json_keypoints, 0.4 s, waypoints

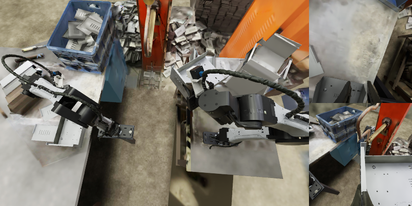R 134 -26 385, 72 52 -46, 60 -80 4, 2. L 165 555 134, 35 -2 -94, 32 -94 14, 26. Camera -117 74 854, 35 2 -94, 7 -100 0
{"right": {"points": [47.2, -87.8, 440.2, 127.0, -16.6, 384.5, 140.4, -34.5, 385.4]}, "left": {"points": [123.0, 557.6, 246.1, 171.9, 533.2, 136.8, 157.3, 576.5, 130.3]}}

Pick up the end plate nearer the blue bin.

{"right": {"points": [99.3, -158.3, 451.8, 201.0, -136.9, 390.9, 204.5, -156.4, 393.2]}, "left": {"points": [130.6, 652.4, 192.3, 171.3, 643.3, 77.4, 147.1, 682.2, 75.0]}}
